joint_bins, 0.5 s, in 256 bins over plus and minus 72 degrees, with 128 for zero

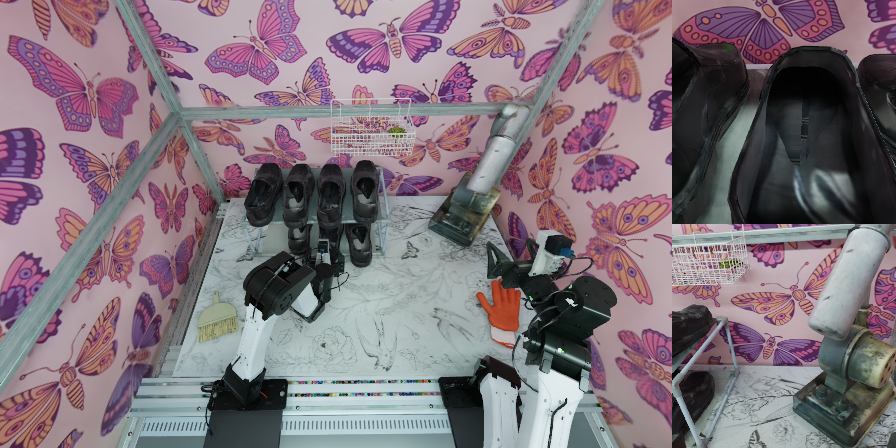R joints -30 25 41 -18 -35 0, 233 -326 351, 99 10 -4, 9 -99 -3, 92. L joints -37 124 38 74 -35 -6, 421 110 64, 99 -2 -17, -2 -100 -2, 92. Camera -127 65 868, 64 0 -77, -1 -100 -1

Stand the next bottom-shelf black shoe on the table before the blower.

128 128 128 128 128 128 255 129 130 132 128 128 128 255
